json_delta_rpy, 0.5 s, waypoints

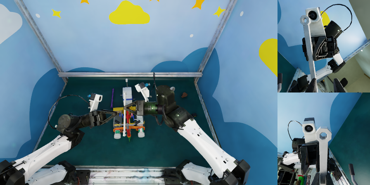R 226 -12 354, 14 96 -22, 49 -26 -83, 8. L 197 45 352, 8 -96 27, -56 18 81, 25. Camera -99 -61 871, 63 -1 -78, -1 -100 0

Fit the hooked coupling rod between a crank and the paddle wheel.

{"right": {"position": {"x": -8.5, "y": 1.5, "z": 25.5}, "rotation": {"roll": 4.0, "pitch": -4.7, "yaw": 0.8}, "grip": 0.00}, "left": {"grip": 0.27}}
